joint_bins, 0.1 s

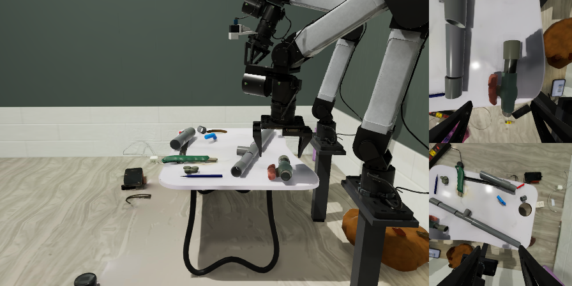R joints -14 75 89 -82 -8 -28, 265 -271 278, 40 5 -91, 25 -97 6, 63. L joints -29 80 48 -53 10 63, 191 90 69, -1 -20 -98, -100 4 0, 95. Camera 294 938 319, 7 -96 -26, -100 -8 0

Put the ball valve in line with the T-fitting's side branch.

128 128 128 128 128 128 169 128 128 128 128 128 128 255
